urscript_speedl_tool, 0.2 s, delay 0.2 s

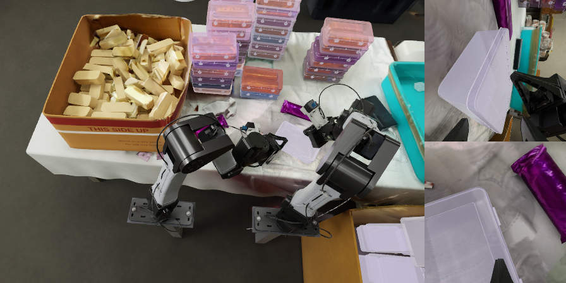R 342 785 446, -35 82 46, 80 1 60, 0. L 244 787 398, 83 34 45, 29 -94 16, 51. Camera 839, 1 89 46, 100 -1 0

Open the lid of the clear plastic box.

speedl(in_tool([0.000, 0.000, 0.000, 0.00, 0.00, 0.00]), a=5) # right
rq_move(255) # right
speedl(in_tool([0.000, -0.002, 0.001, -0.02, 0.00, 0.00]), a=5) # left
rq_move(116) # left
